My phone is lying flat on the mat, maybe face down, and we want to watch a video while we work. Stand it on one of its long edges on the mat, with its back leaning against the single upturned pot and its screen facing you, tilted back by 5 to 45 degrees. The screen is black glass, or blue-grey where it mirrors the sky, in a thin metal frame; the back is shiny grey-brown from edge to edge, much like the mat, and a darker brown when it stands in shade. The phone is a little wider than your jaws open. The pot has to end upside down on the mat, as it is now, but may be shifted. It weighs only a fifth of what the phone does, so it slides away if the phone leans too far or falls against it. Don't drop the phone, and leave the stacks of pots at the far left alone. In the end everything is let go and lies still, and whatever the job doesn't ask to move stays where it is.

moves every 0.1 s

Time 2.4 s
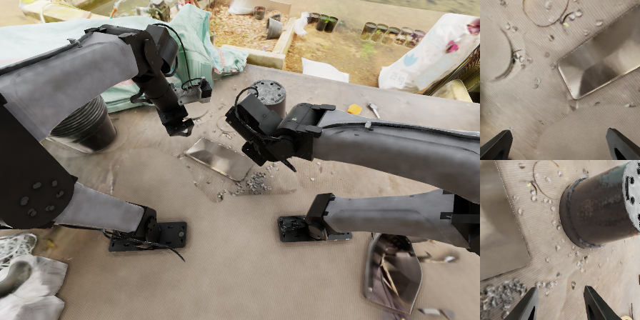C558 R519608332500575566562448559046 L462606346511596524543517411092

R480515493515493495500 L517528501499527508500
R482515492515493495500 L516528501499528508500
R483513492515492495500 L515528500499528508500
R485512492515492496500 L514529499499528508500
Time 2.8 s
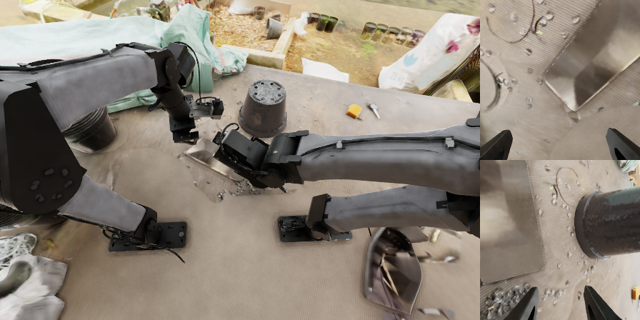C558 R513616327497568573549438561046 L468614346511598519517517403092

R487511491516491496500 L513528497498528508500
R488511490516490496500 L512528496498527508500
R490510490516490496500 L511528495498527508500
R491508492515491497500 L510527494498526507500
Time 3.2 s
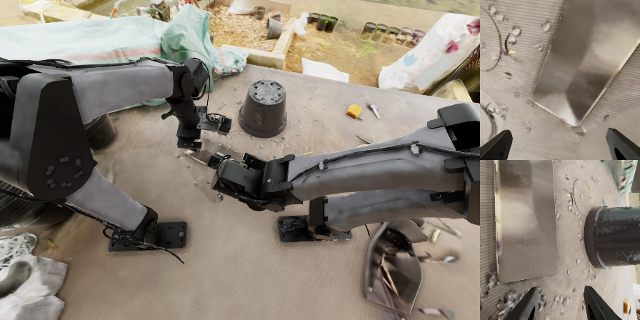C558 R510623322490561579536428560046 L472623345509599514490515402092

R494502496513494499500 L506520496498520506500
R495500498512495499500 L504517496498518505500
R497499498511495500500 L503515496498516505500
R498501497510495499500 L503516493497516505500
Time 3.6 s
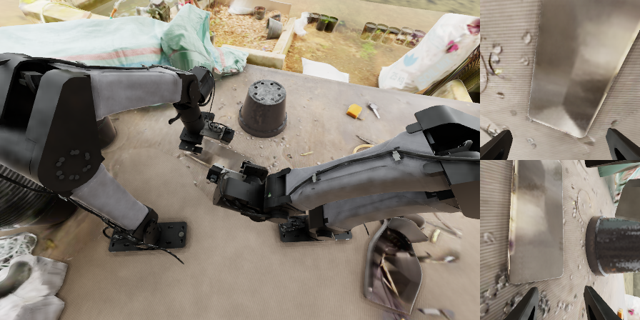C558 R509625320485555582530423556046 L474627344508599512474514405092

R499500497509496499500 L502515493497514505500
R498498499508497499500 L500512493497511504500
R499498499508498499500 L499511494498510504500
R501499499508497499500 L500512493497510504500
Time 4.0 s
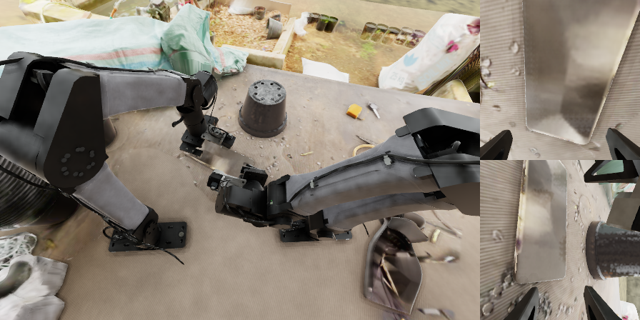C558 R508627318481551584526420554046 L475630344507599511464513408092

R502500498508497499500 L500514492497510505500
R502499499507497499500 L500513492497509504500
R500497500506499500500 L498510493497507504500
R500495501505500500500 L498506495497505503500
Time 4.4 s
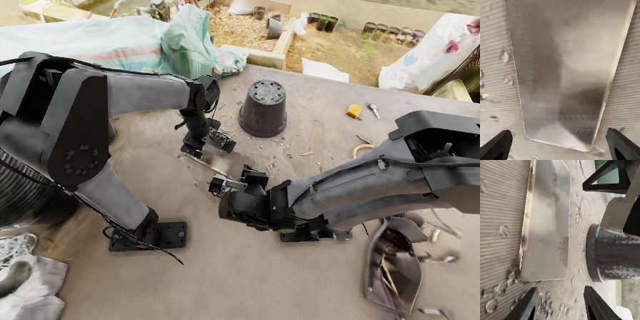C558 R508628317479549585524418553046 L476632343506599511458512410092

R500495502504501500500 L497505495497503503500
R501496502504501500500 L498505495497503503500
R501496502504501500500 L498504495497502503500
R501496501503501500500 L498504495497502502500
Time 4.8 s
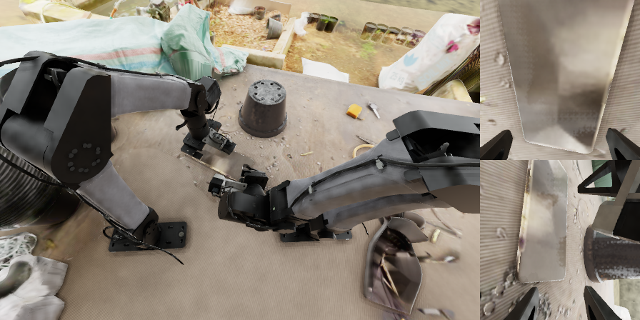C558 R508627318479547586524417551046 L476633343505599510456511411092

R502498501 L498502496
L498500497
L498500497
L498500497
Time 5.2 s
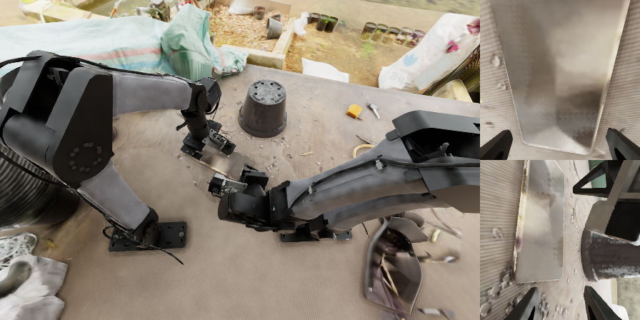C558 R508627318480546587524417550046 L476633342505600509455510411092

L498500498
hold
hold
hold
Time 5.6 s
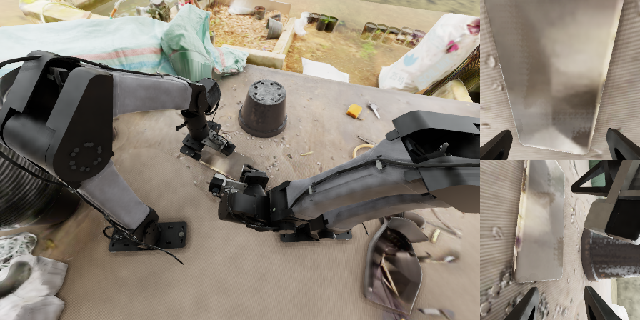C558 R508627318480546587524416550046 L475633342504600508455509411092

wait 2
L501503500502500500500
L502506498502500499500
L501511498
L501513500
L503509503503500499500
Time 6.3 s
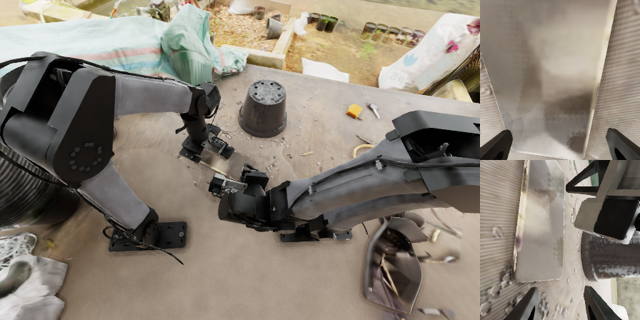C558 R508627318480546587524416550046 L474636340504600507455508411092

L504509504504500498500
L503511503503500499500
L503510502
L503510503
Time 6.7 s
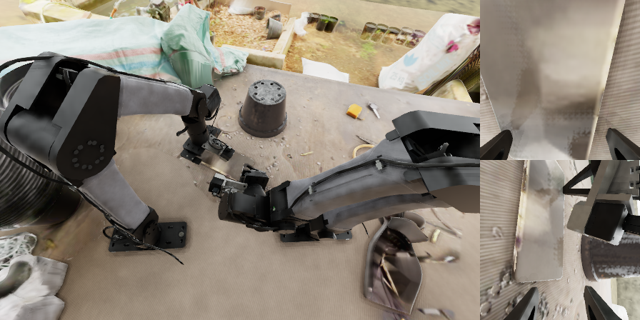C558 R508627318480546587524416550046 L475638341504600507454508411092

L503510503503500499500
L502510502
L502510502
L502507503
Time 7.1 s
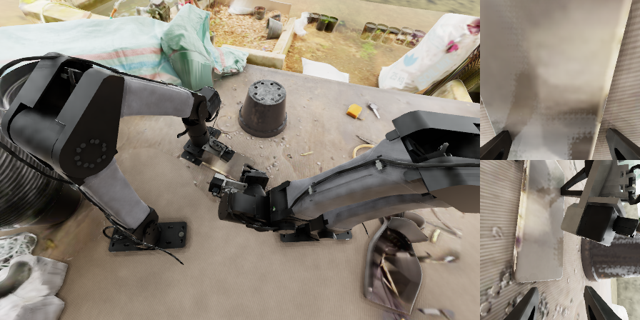C558 R508627318480546587524416550046 L475639341504600507454508411092

L502506503
L502506502
L502506502
L502506502
L502506502
L502506502
L502506502
L502506502
L502506502
L502506502
L502506502
L502506502
L501509502502500499495
L501512502502500499495
L501512501501500499495
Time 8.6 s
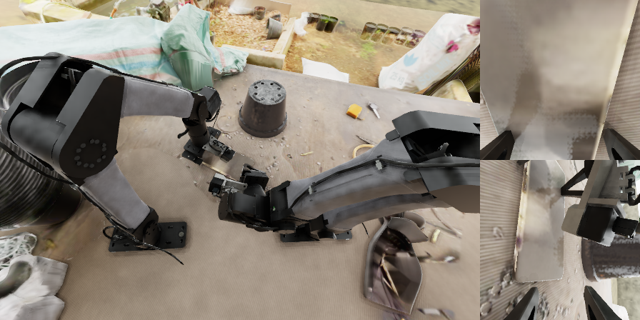C558 R508627318480546587524417550046 L475639341504600509454510412087

L500511500501500500495
L500511500500500500495
L500511500500500500495
L500511500500500500495
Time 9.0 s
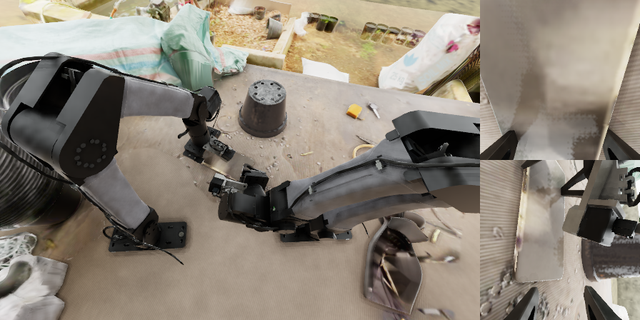C558 R508627318480546587524417550046 L475639342505599510454511412081

L500511500499500500495
L500511500499500500495
L500511500499500500495
L500511500499500500508
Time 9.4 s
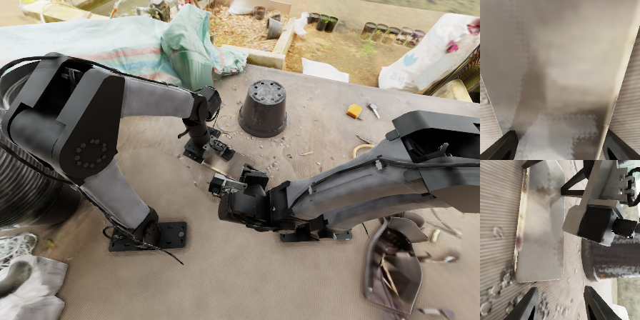C558 R508627318480546587524417550046 L475639342505599510454511412080

L500511500
L500511500
L500511500
L500511500
L500511500
L500511500
L500511500
L500511500
L500511500
L501511500
L500511500
R499500500 L501510502497500501506
R499500499 L501509503495500502500
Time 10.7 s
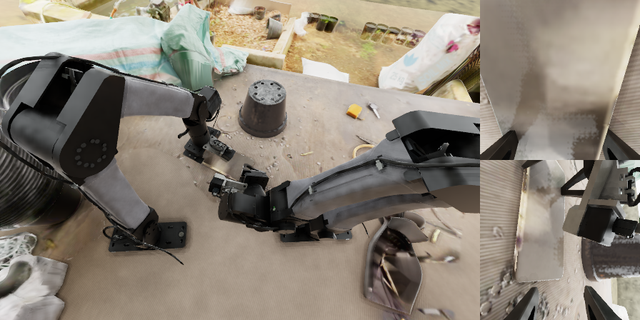C558 R508627318480546587524417550046 L475639342505599509454510412080

L501508503492500504500
R499500498 L501506503490500505500
R498499498 L502506502488500506500
R498499498 L501505502488500506500
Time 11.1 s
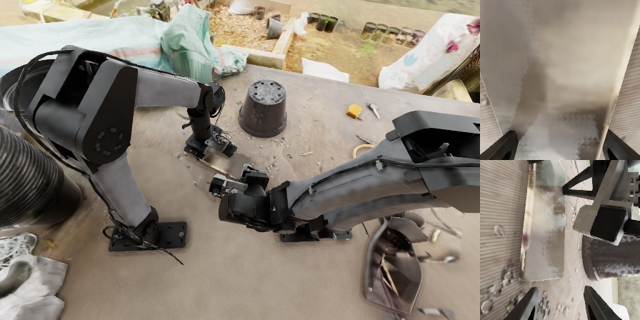C558 R509627318480546586524417550046 L476638342499600498454498411080

R497499498 L501505502488500506500
R497498497 L501505502488500506500
R497498497 L501505502487500507500
R497497498 L501505502487500507500
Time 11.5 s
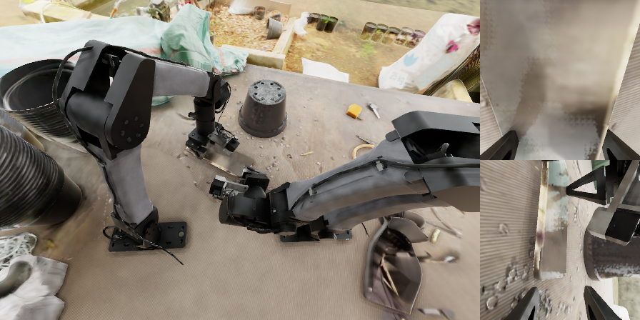C558 R509627317479547586523417551046 L476636343492599485455483412079

R497497499 L501505502487500507500
R496496500 L501506501488500506500
R495496500 L501506501488500506500
R495495500 L501506502488500507500
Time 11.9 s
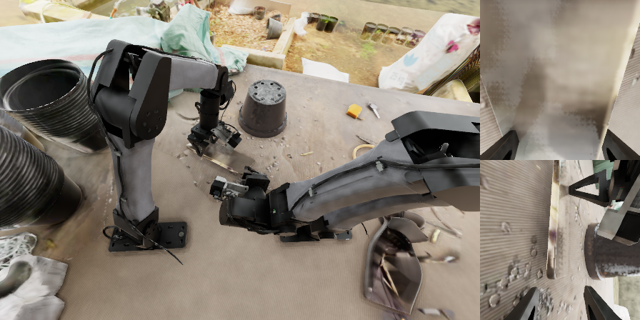C558 R509628316479547586523417551046 L476634344486595473456470415079

R495495499 L501506502488500506500
R497496500 L501507502489500506500
R499499503 L500508501493500504500
R500501506 L500510500496500502500
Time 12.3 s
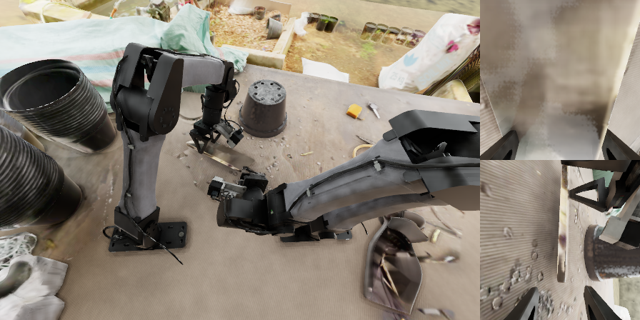C558 R508627316479547586524417551046 L477633344482592464458460419079

R499503511 L500511500
R498504515 L500511500
R499507519 L500511500
R499510517 L500511500
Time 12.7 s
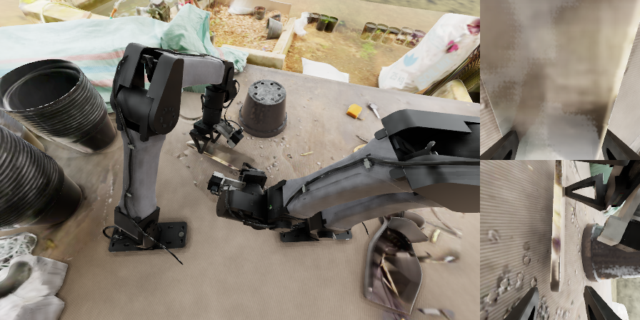C558 R508628320482546587524416549046 L477633344482592464458460419079

R496509512 L500510500
R494507510500497502500 L500510500
R494506509500497502500 L500510500
R497506510500498502500 L500510500
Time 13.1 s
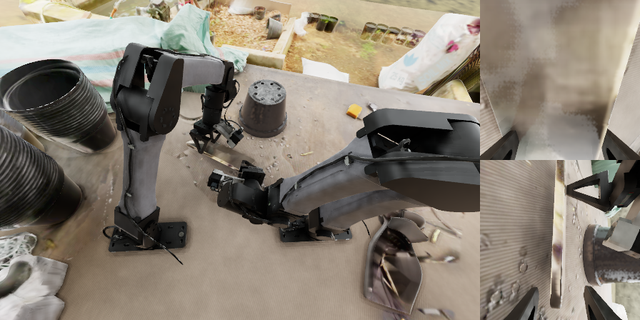C558 R507630323482546587523416549046 L477633344482592464458460419079

R498505508499498502500 L500510500
R497505508499498502500 L500510500
R497506508499497502500 L500510500
R499507509499497501500 L500510500
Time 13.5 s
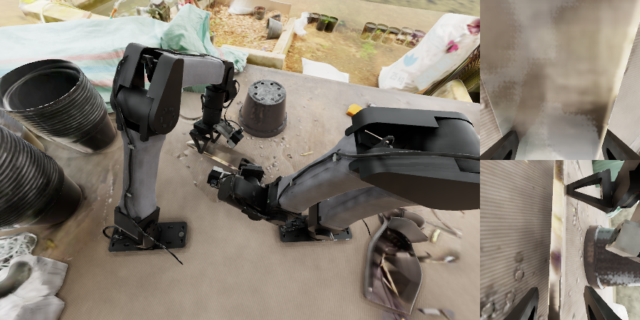C558 R507631326482546587524416549046 L477633344482592464458460419079

R499505506500497502500 L500511500
R498502503500497502500 L500510500
R497501501500497502500 L500510500
R499502501 L500511500
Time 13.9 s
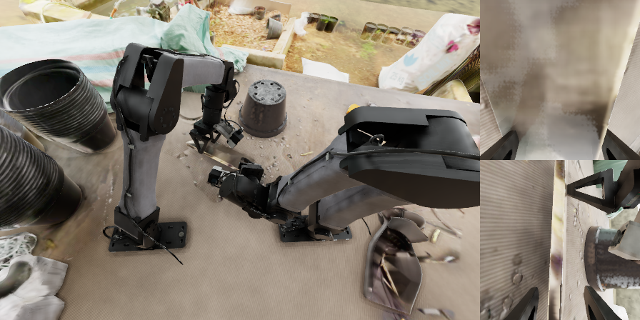C558 R507632327481546587523416549046 L477633344482592464458460419079

R500502501 L500510500
R500502501 L500510500
L500511500
L500511500
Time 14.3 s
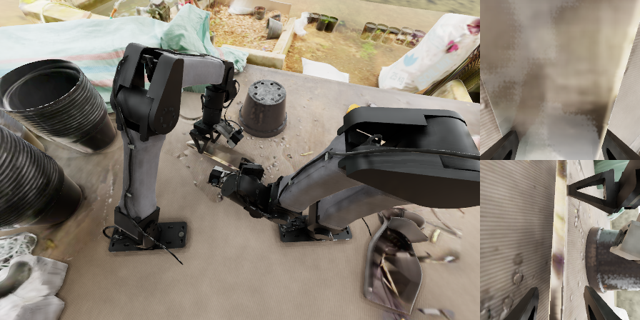C558 R507632327480546587523416550046 L477633344482592464458460419079

L500510500
L500510500
L500510500
L500511500
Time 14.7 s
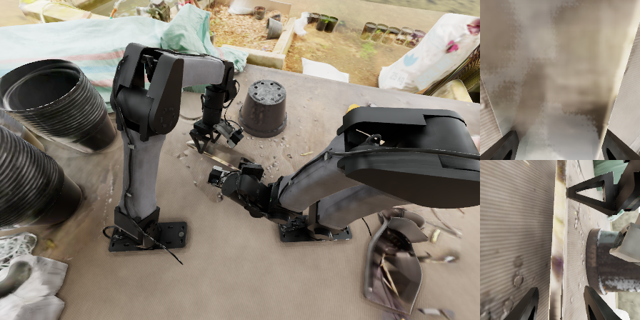C558 R506632327479546586524417550046 L477633344482592464458460419079

L500511500
L500510500
R501503499500501500460 L500510500498500501506
R500504498500501500460 L500510500
R500503498500501500474 L500510500
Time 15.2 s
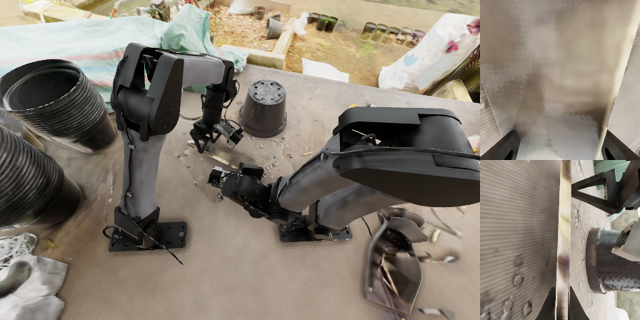C558 R507633327480545587524416549009 L477633344481592464458460419077

R499502498499500501491 L500510500
R499502498499500500491 L500509500
R499502498499500500491 L500509501
R499503498 L500510500
R499503498 L500510500
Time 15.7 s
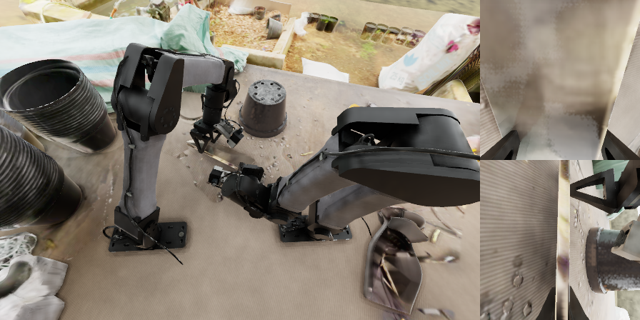C558 R507633327480545587524416549009 L477632344481591464458459419077

R499503498 L500510500
R499503498 L500510500
R500503498 L500510500
R500502499 L500510500
R500502499 L500510500
R500502499 L500510500
R500502499 L500510500
R500502499 L500499501500500500515
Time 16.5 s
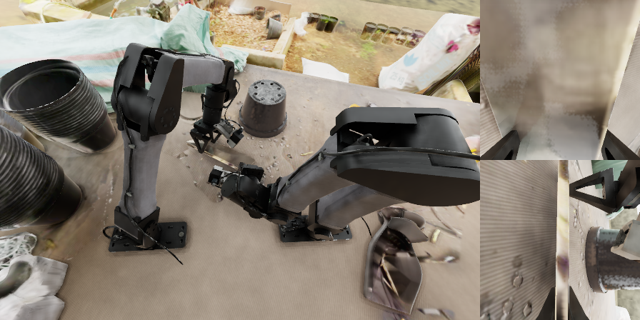C558 R507633327480545587525416549009 L477632344481591464458459419079

R500502499 L500488501502500499516
L492478505508498496510
L484466509513496494500
R501498501497499500492 L476456511518495492500
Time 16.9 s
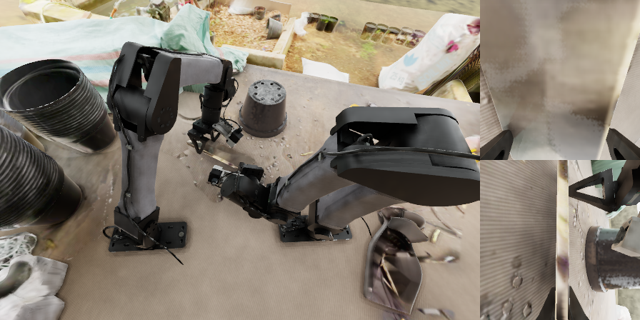C558 R507633327481545587526416549009 L475631345484593468458464416091

R502495502494498502492 L468448515522494491500
R502493502492497502492 L470452514520496492500
R504489504488496503492 L469459513519497492500
R506487505486495503492 L467465512518497493500
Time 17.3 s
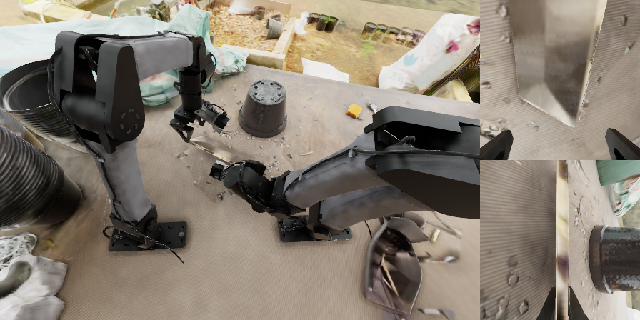C558 R508631328478553582530424557009 L466620350493599485462483409091

R507486506485494503492 L466468511517497493500
R509485507485494502492 L465465513518497493500
R509484509485493502492 L465465514519498492500
R509484509486493502492 L467468513518499492500
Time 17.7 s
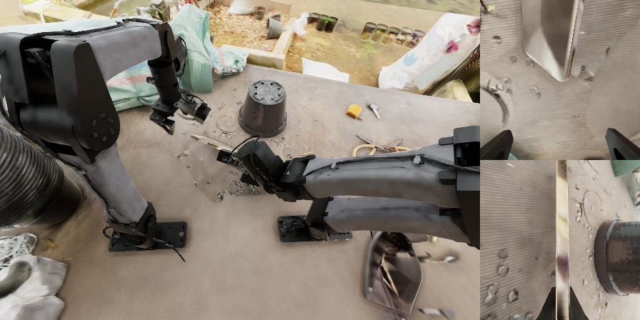C558 R511627331473566570534439571008 L453613354498600499467498406091

R512483511485492504492 L469470511514500493500
R514481513483491505492 L473471511511501494500
R518479516481490507492 L486476508508502495500
R519478517481489508492 L496477507508503495500
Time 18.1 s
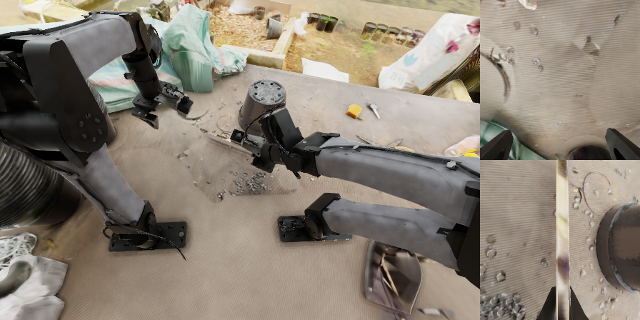C558 R519624336469580552539461583008 L443610357500600505468504405091

R517479518481487510492 L504480503506503495500
R514480519482485512492 L505482501505502495500
R514481521484484513492 L504482501505501496500
R516482521485484514492 L504483500505500496500
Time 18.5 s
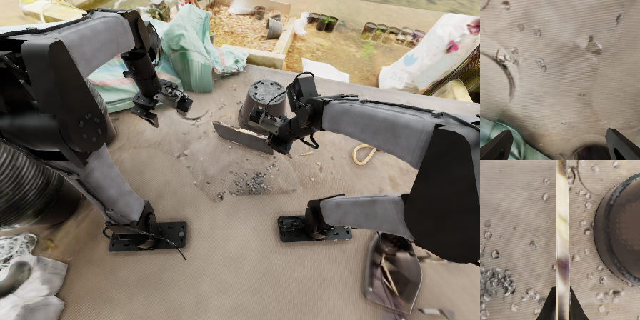C558 R528622342460588527542491590008 L444609358501600506466506406091

R518483523486484514492 L503485499504500496500
R517484522487485514492 L502487498504499497500
R509485515494486512492 L501490498
R506486510496487512492 L500495498
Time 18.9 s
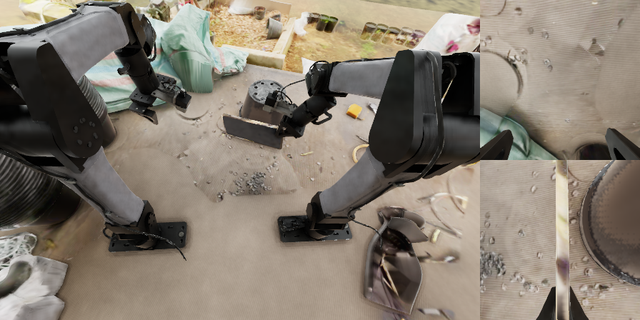C558 R537622350452588507538513592008 L445605358504599511467511406091

R504486506496488512492
R506487510496490512492 L499502499
R506489511497492511492 L499502500
R501488506500493510492 L499502500
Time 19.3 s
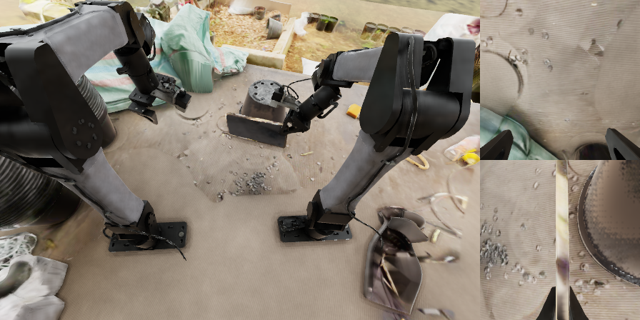C558 R541622353448585496533524591008 L445605358505599511467512406091

R499488504500493510492 L500502500
R498488503500493509492
R500489506500494509492 L500502500
R501490505500495509492 L500502500
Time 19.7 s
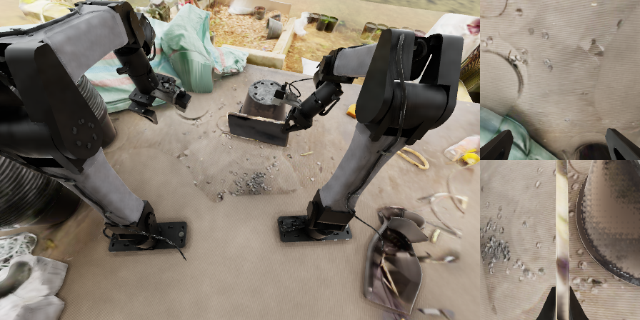C558 R542622355446583491530530590008 L445605358505599511467512406091

R501490504500495509492
R500490503500495509492
R497489502502496509492 L500502500
R495488500503496508492
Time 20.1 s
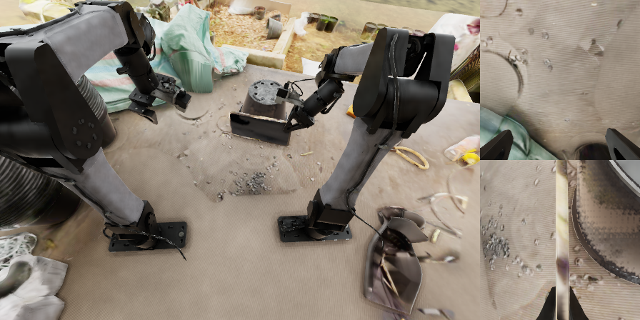C558 R544622356444582487529534590008 L445605358505599511467512406091

R494488499503496508492
R494488500504496507492
R494489501504497507492
R495489501504497507492
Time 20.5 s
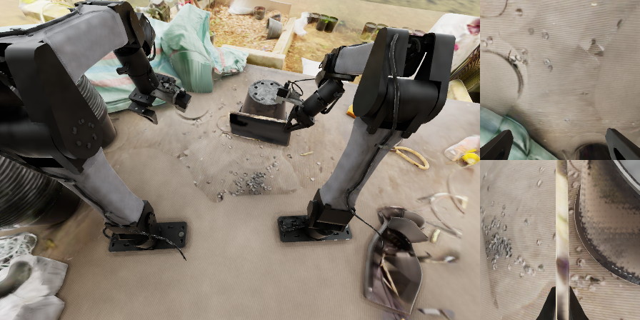C558 R543622356443581487528534590008 L445605358505599511467512406091

R495490501504497506492
R497492501503498505492
R498495500502499503492
R499497500
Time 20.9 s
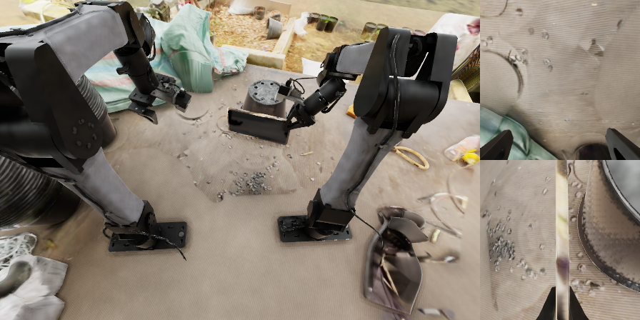C558 R543620356439578488524533591008 L445605358505599511467512406091

hold
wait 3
R500502504500500497492
R500505507499500496492
R501506512499500496492
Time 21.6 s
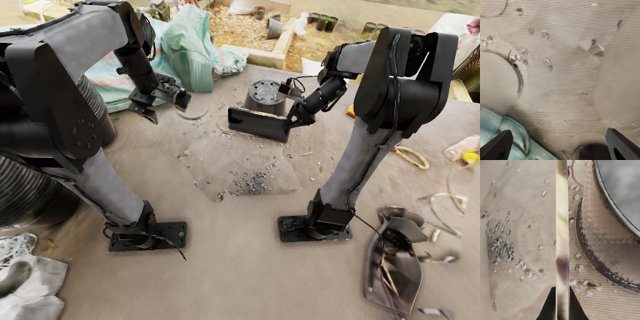C558 R543619358439579489524531592008 L445605358505599511467512406091

R503509514498500496492
R503511509497500496492
R502514503496500496492
R502515500496500496492
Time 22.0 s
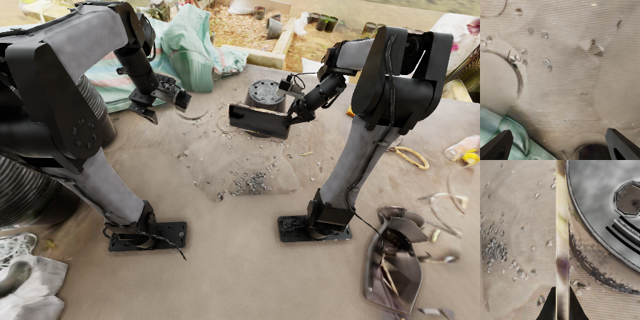C558 R543619361439579490524531592008 L445605357504599511467511406091

R502518500497500496492
R502520501497500496492
R502520501497500496492
R502522501498500496492
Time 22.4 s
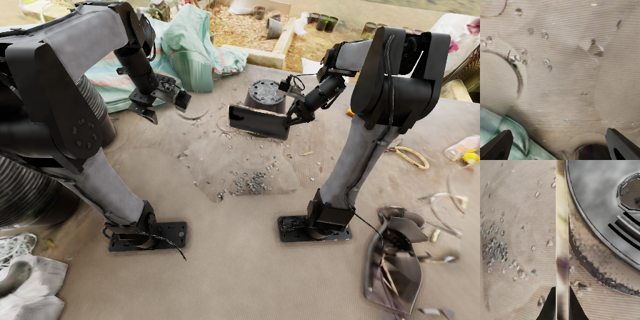C558 R543620360439578489524532592008 L445605357504599510467511406091

R502524501498500496492
R502524501499501496492
R502523502499500496492
R502522502499500496492
